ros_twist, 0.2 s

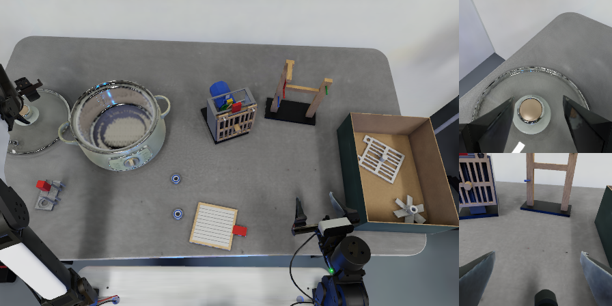R 235 -274 102, 95 14 -28, 14 -99 -2, 87. L 506 543 147, 60 48 -64, 63 -77 1, 51. Camera 15 -4 852, 42 -6 -90, -1 -100 6

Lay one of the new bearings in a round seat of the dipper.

right_twist: {linear: {x: 0.000, y: 0.000, z: 0.000}, angular: {x: 0.00, y: 0.00, z: 0.00}}
right_gripper: {position: 0.087}
left_twist: {linear: {x: 0.014, y: -0.089, z: 0.232}, angular: {x: 0.12, y: 0.43, z: -0.62}}
left_gripper: {position: 0.050}
